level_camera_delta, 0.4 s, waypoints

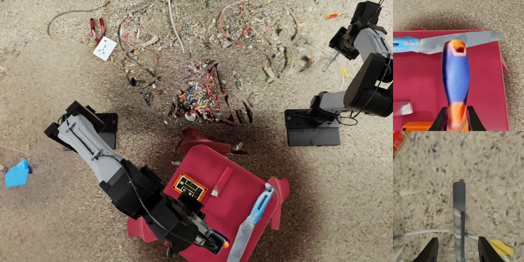R 526 950 517, 26 91 31, 78 0 -63, 45. L 6 715 -79, 51 80 -33, -54 -1 -84, 23. Camera 1019, 0 98 21, 100 0 0

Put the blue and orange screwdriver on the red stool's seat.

R506525506501499499501 L502532500510500513477
